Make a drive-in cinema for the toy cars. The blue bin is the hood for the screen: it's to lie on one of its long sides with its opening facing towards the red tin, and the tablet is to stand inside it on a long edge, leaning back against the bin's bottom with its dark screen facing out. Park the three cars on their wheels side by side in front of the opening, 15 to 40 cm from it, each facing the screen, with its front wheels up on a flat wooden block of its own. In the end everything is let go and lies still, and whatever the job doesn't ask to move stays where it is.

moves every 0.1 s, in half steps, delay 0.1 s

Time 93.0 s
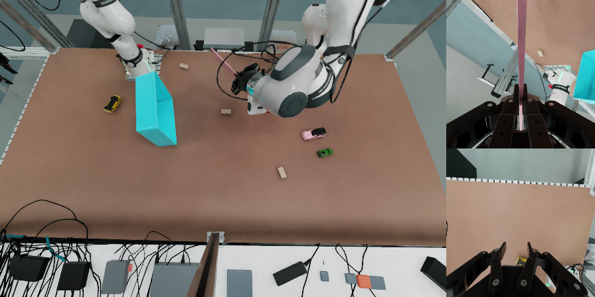C572 R264658378500600500498500600055e351562454 L511639370468559575430539440007e603577410

L417520496466526531494
L418528497466526531494
L440522497477520521494
L441530499479518520494
L440542497478520523494
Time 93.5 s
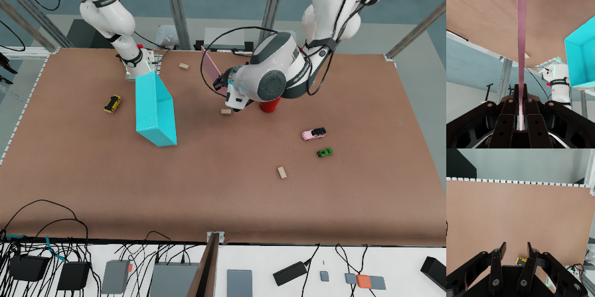C572 R264658378500600500498500600055e351562454 L496643370466568565418511444007e599577412

L449538497482516518494
L443546502481518519494
L437552505480518522494
L444546504481518519494
L441552508481518519494
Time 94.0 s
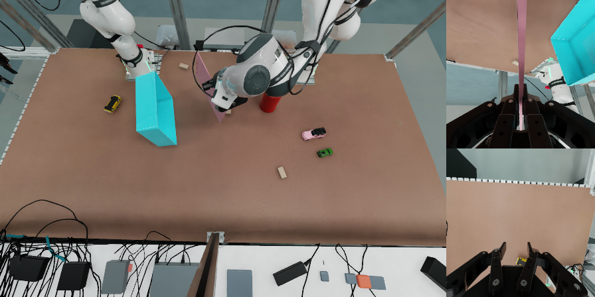C572 R264658378500600500498500600055e351562454 L485651370462573557412491453007e596579412

L437556510479520520494
L443552507481518519494
L440558511481518519494
L440562511479518520494
L443560511481516519494
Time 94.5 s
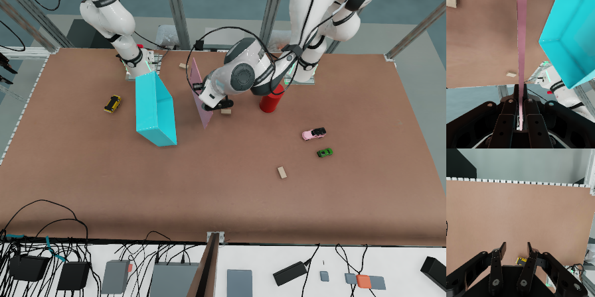C572 R264658378500600500498500600055e351562454 L474661372458576550410473466007e592580413

L441564512481516519494
L443562511484516517494
L446556510486514516494
L454550508489512513494
L468532503493508508494
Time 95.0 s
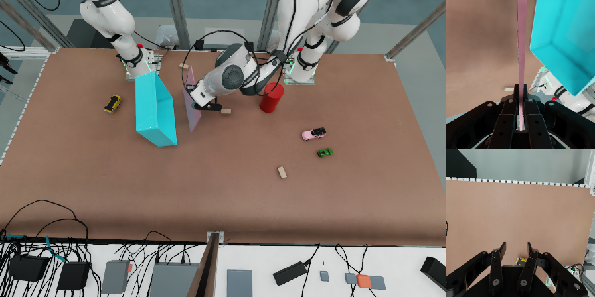C572 R264658378500600500498500600055e351562454 L465673374453577543412458480007e589583412

L473526500498506505494
L476520497
L475520495
L474520493
L471518492
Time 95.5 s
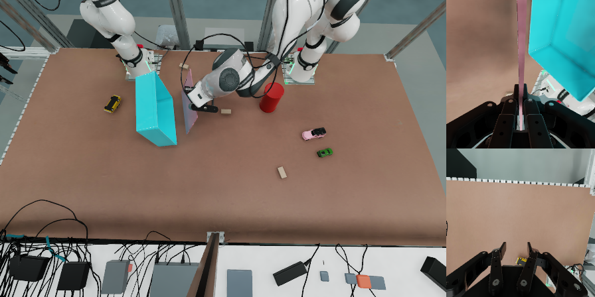C572 R264658378500600500498500600055e351562454 L462678375453578542412455484007e586585411

L469516491
L469516491
L467516492
L471512492
L476508492
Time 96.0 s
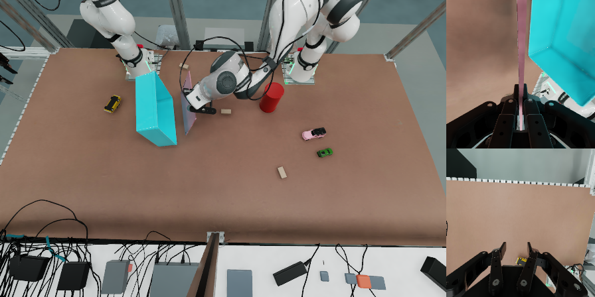C572 R264658378500600500498500600055e351562454 L460681375453578542412455484007e585587410

L480502492
L482500491
L484498495
L489498497
L494498501
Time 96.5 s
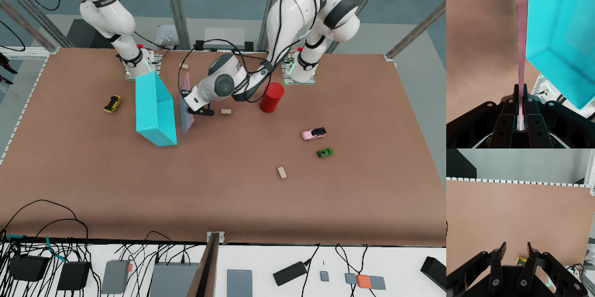C572 R264658378500600500498500600055e351562454 L457682374452577542413454484007e583590408

hold
L502496504
L505496504
L505498504
L505498502
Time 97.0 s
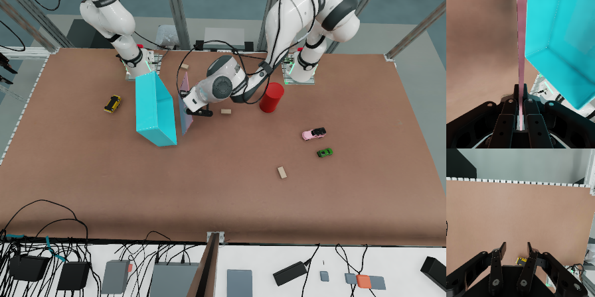C572 R264658378500600500498500600055e351562454 L456682374452576543412455483007e582591408

L505498502
L505498502
L505498502
L505498502
L505498502
L505498502
L505498502
L505498502
L505498502
L505500502
L505500502
L505500502
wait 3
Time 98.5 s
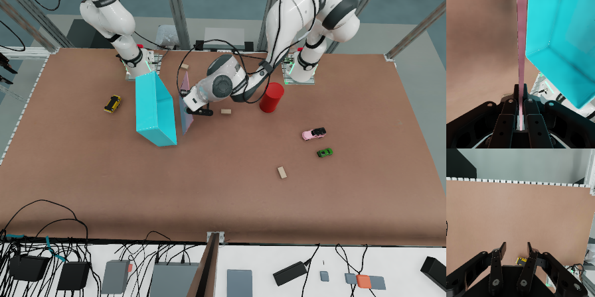C572 R264658378500600500498500600055e351562454 L457682374453577543412455483007e583590408

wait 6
L493504499
L487506497
L482508496
L477512494
L474512493
L469514491
L463516490
L458518488
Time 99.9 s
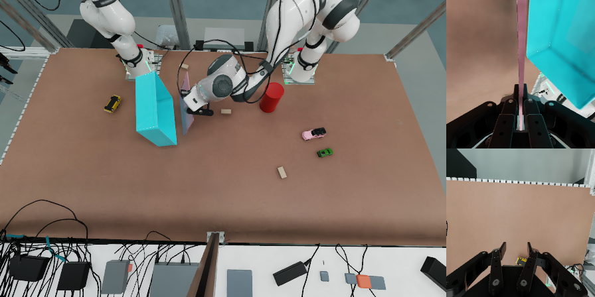C572 R264658378500600500498500600055e351562454 L457682374453577543412456484007e583590408

L454520485
L457520486
L456520484
L456520484
L456520484
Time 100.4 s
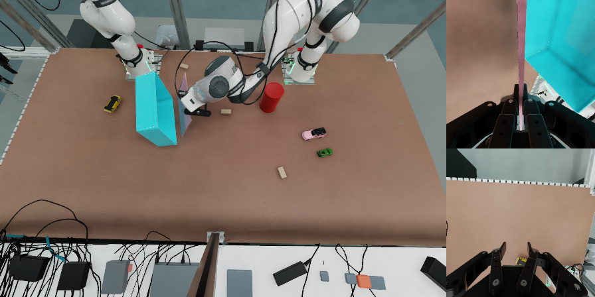C572 R264658378500600500498500600055e351562454 L454683374453577543412455484007e581593407

L456520484
L460518487
L460518487
L460518487
L458518488
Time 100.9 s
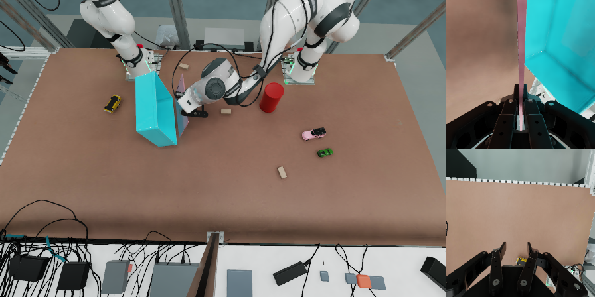C572 R264658378500600500498500600055e351562454 L450684373452577542412455483007e578596406

L458520488
L461520491
L463520490
L463520490
L462518488
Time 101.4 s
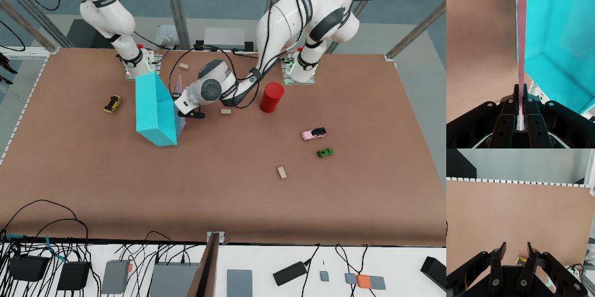C572 R264658378500600500498500600055e351562454 L447685372452577542412455483007e576599405

L461518489
L463518490
L461520491
L463522490
L461522491
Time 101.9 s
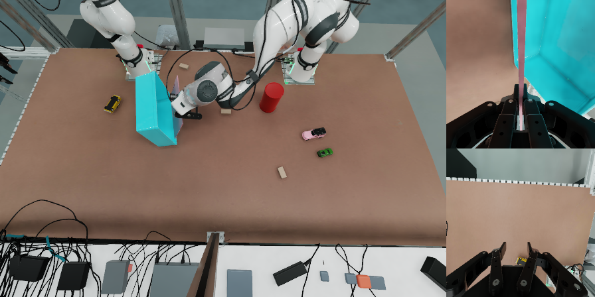C572 R264658378500600500498500600055e351562454 L444686371452577542412455483007e574603405

L461522491
L464522491
L464522491
L464522491
L463522490
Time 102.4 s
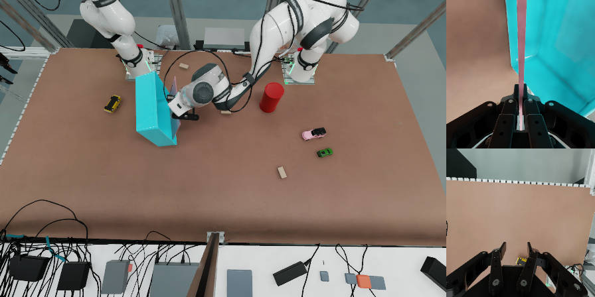C572 R264658378500600500498500600055e351562454 L440687371452577543412455483007e571607404

L463522490
L464522491
L465524493
L465524493
L467526492
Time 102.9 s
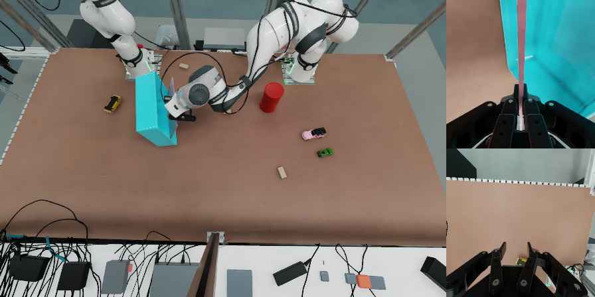C572 R264658378500600500498500600055e351562454 L437687370452577543412455483007e569611404

L466526491
L469526491
L472526494
L478528496
L483528498
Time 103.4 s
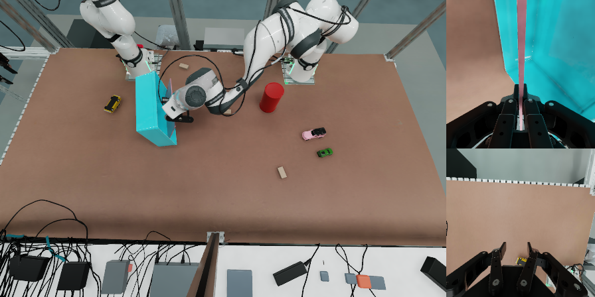C572 R264658378500600500498500600055e351562454 L434689369452577543412455483007e566616404

L486528498
L487528497
L486528498
L486528498
L486528498
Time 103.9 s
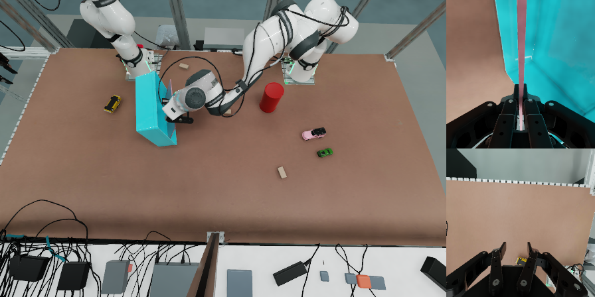C572 R264658378500600500498500600055e351562454 L434691369452577543412455483007e566618404

L486528498
L485528497
L485530497
L485530497
L485530497
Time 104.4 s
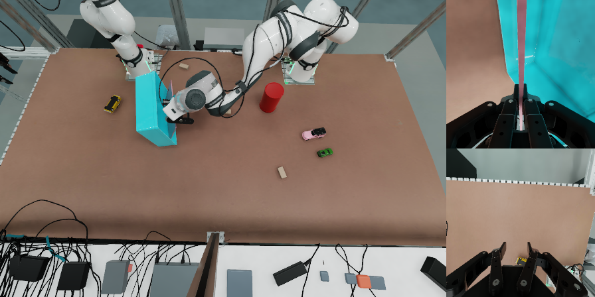C572 R264658378500600500498500600055e351562454 L434692369453577544412456482007e566619404

L482530496
L482528496
L482528496
L484528495
L484528495
L484528495
L485526492
L500500500500500500494
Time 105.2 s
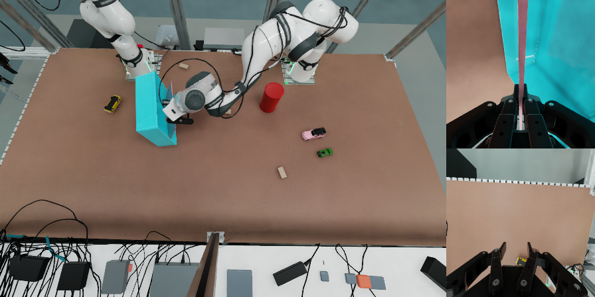C572 R264658378500600500498500600055e351562454 L434694369453577544412456483007e565620404

L500500500
hold
hold
L501500502500500500527
L501500502500500500527
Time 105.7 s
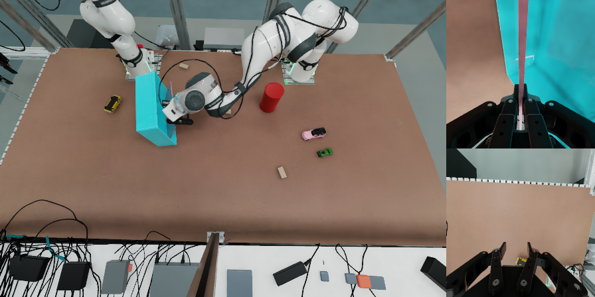C572 R264658378500600500498500600055e351562454 L433694369453577543412456482007e565620404

L501500502500500500527
L501498502500500500516
hold
hold
hold
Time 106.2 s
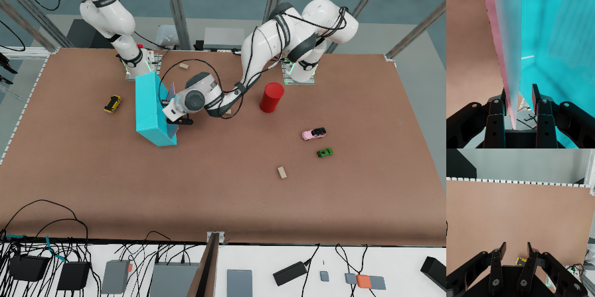C572 R264658378500600500498500600055e351562454 L433694369453577543412456483034e565620404

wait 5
L492492493498500510500
L484486486495498521500
L482482487492498533500
L488482495492498538500
L499482503492500540500
L505480506492500540500
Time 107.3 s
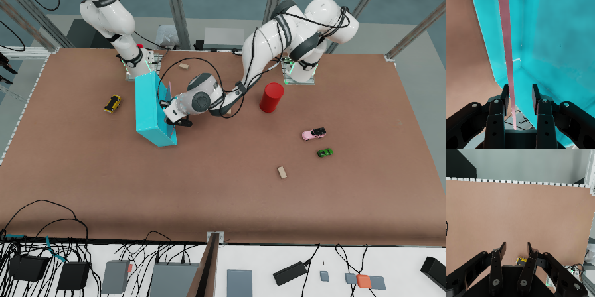C572 R264658378500600500498500600055e351562454 L429693366441570539420442483034e567618403

L506478508492500540500
L504478507492500540500
L499478507492500540500
L494476505492498540500
L488476504492498540500
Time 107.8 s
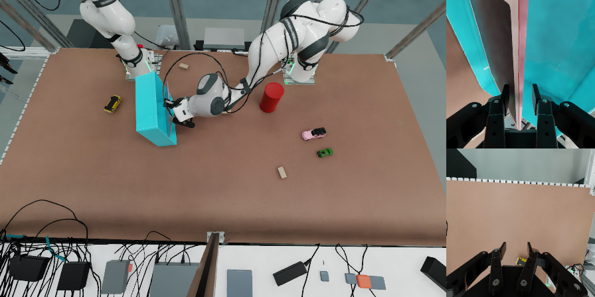C572 R264658378500600500498500600055e351562454 L428690366424555535438423487034e573613398

L482476500491496543500
L475478495492496545500
L472482490494494546500
L467486483494494546500
L467486479495494547500
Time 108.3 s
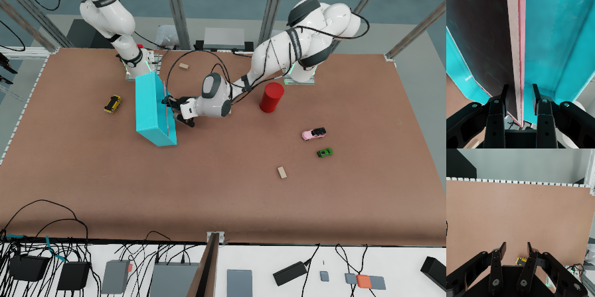C572 R264658378500600500498500600055e351562454 L425688368413538531458410493034e578615393

L462484474496492549500
L458482466496490549500
L454482458498488548500
L457484455499488546500
L463486454500488540500
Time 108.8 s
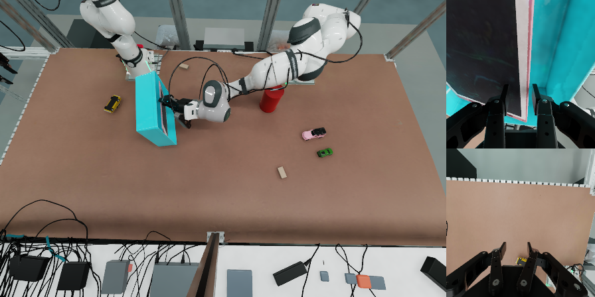C572 R264658378500600500498500600055e351562454 L420687370406518530481402499034e580627387

L467486454500488536500
L472486454501488533500
L473484456502488530500
L474486457502490530500
L477488460501490524500
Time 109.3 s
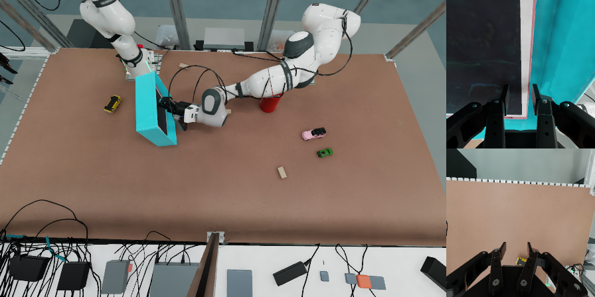C572 R264658378500600500498500600055e351562454 L415687369404503529497400501034e579638387

L484492461503490519500
L491492460505490513500
L494490462504490512500e494518505
L497488463503490510500
L498492465502492508500
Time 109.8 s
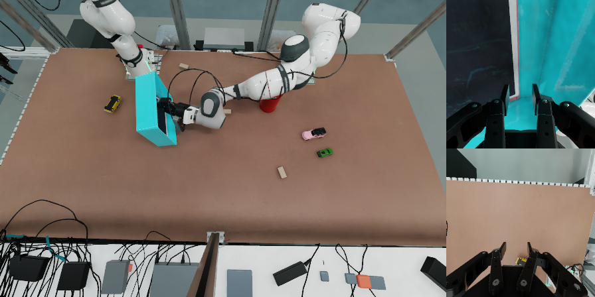C572 R264658378500600500498500600055e351562454 L413687368404497528504400500034e577643388

L500498473501494506500
L500502482
L500504491
hold
hold
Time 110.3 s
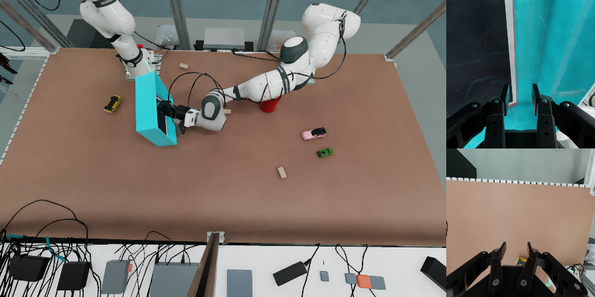C572 R264658378500600500498500600055e351562454 L413686363403494524507400500034e576644388

L499494503
L501494502
L500496500
hold
hold
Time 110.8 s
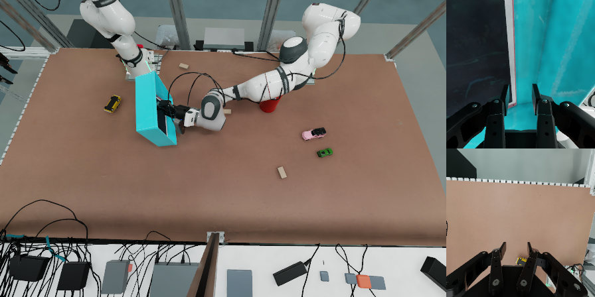C572 R264658378500600500498500600055e351562454 L413686364403493524507400500034e577645388

hold
L525500505
L548500509
L575500515
L600500523
L615500531500504496500
L613496554502510490500e609428449
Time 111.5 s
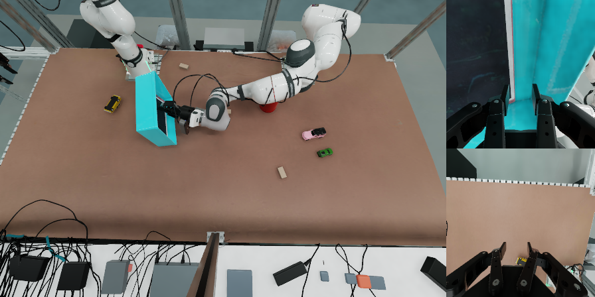C572 R264658378500600500498500600055e351562454 L420686363403490522510400499034e583643384

L606492576502516486500e597414461
L595492588500518482500
L566490603500524478500
L545492610501528472500
L527494614504530469500
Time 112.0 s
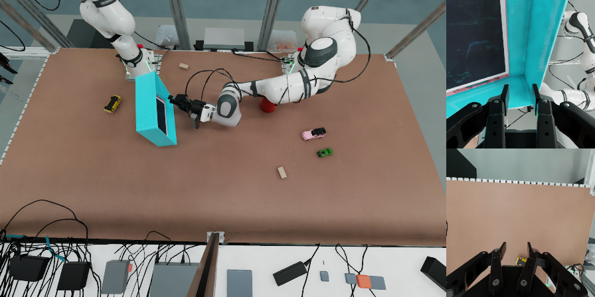C572 R264658378500600500498500600055e351562454 L433682373405492529508400496034e597635377

L521502588501524472500
L517504586500526469500
L516504588499528467500
L514504596500532464500
L513500604499532462500
